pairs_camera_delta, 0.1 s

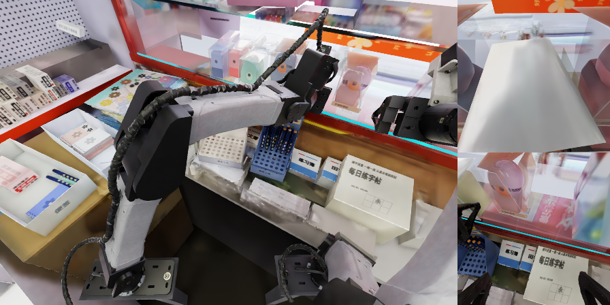R 344 -64 383, 20 -20 96, 97 20 -16, 93. L 229 -172 550, 47 -38 79, 86 39 -32, 61. Camera 454, 1 -65 -76

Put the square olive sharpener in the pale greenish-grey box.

R: position x=+0 y=+0 z=+0 grip=+1 | L: rotation rx=+0.0 ry=+0.1 rz=+0.1 grip=-11
